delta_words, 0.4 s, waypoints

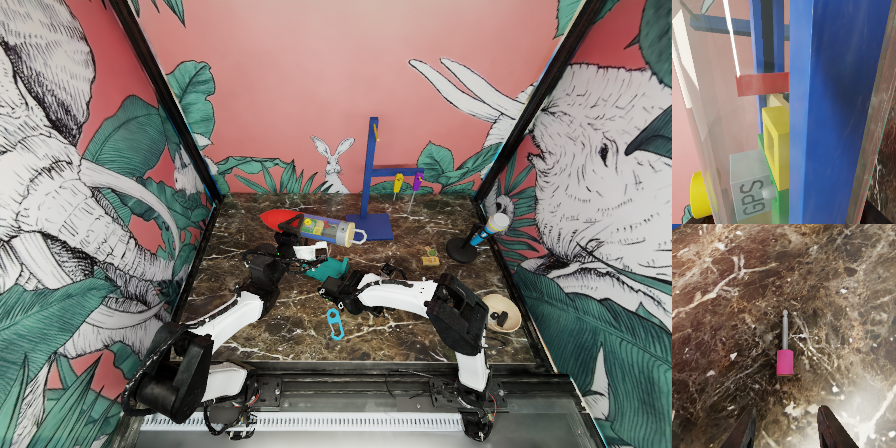R 133 821 365, 46 76 46, 73 -3 -68, 40. L -100 631 495, 39 -1 92, 10 99 -4, 71. Camera 886, 0 78 62, 100 0 0

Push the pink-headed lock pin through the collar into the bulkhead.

R right 29 down 49 away 30 tipaway 1 cw 1 open 1 L right 0 tipaway 0 close 41
